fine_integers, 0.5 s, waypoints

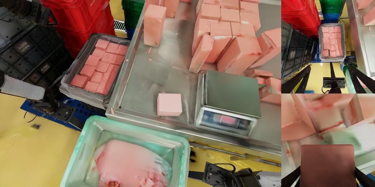R 338 -809 81, 41 -15 -90, -24 -97 6, 84. L 270 490 278, 48 2 -88, 2 -100 -1, 95. Camera -81 -73 705, 40 16 -90, 37 -93 0
33817,-80946,8131,29393,-3456,6622,8376,27017,48996,27772,-30242,-318,-7757,9454

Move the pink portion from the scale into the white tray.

35680,-81366,4700,29910,-2619,7767,7988,27014,48995,27774,-30243,-320,-7756,9460
